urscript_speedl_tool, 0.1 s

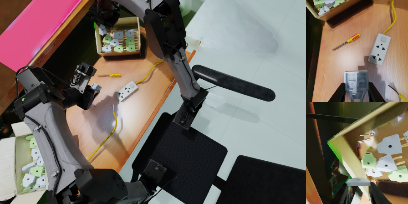R -216 586 463, -35 93 7, 85 35 -40, 35. L -230 560 163, 27 84 47, 87 -1 -49, 37. Camera 698, 0 98 20, 100 0 0

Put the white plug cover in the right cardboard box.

speedl(in_tool([0.025, 0.009, 0.069, -0.07, 0.25, -0.03]), a=5) # right
rq_move(186) # right
speedl(in_tool([0.000, 0.000, 0.000, 0.00, 0.00, 0.00]), a=5) # left
rq_move(157) # left
